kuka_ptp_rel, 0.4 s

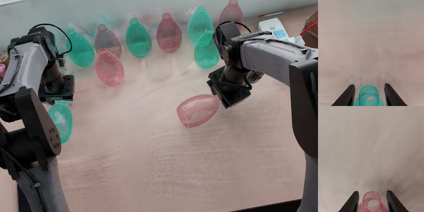R joints 8 114 80 -46 -5 77, 398 -155 23, 15 11 -98, -92 -35 -18, 45. L joints 6 140 124 -69 -9 9, 487 312 28, 5 17 -98, -5 -98 -18, 46. Camera -8 13 706, 52 1 -85, -15 -98 -11

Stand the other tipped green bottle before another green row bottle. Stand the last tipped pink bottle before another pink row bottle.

R: PTP_REL {A1 -0.07, A2 -0.05, A3 0.18, A4 -0.25, A5 0.34, A6 -0.09}
R: GRIP(22.3)
L: PTP_REL {A1 0.05, A2 -0.27, A3 -0.21, A4 0.16, A5 -0.22, A6 0.05}
L: GRIP(22.9)
